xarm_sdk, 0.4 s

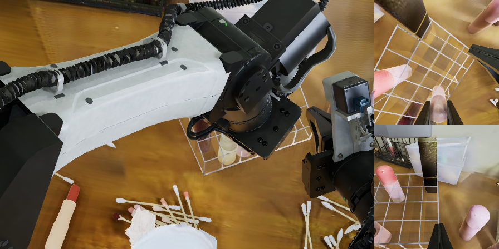R 454 -82 47, 79 56 -26, 58 -82 1, 1. L 413 -11 67, 35 -9 -93, -41 -91 -7, 20. Camera -14 -44 765, 50 13 -86, 25 -97 0
right.set_servo_cartesian([454.3, -81.8, 46.7, 178.6, -74.9, 36.7])
right.set_gripper_position(8)
left.set_servo_cartesian([413.4, -11.4, 67.0, -175.8, -21.0, -25.6])
left.set_gripper_position(183)

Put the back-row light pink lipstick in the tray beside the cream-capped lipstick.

right.set_gripper_position(0)
left.set_servo_cartesian([412.0, -11.2, 65.5, -176.1, -20.6, -25.5])
left.set_gripper_position(296)
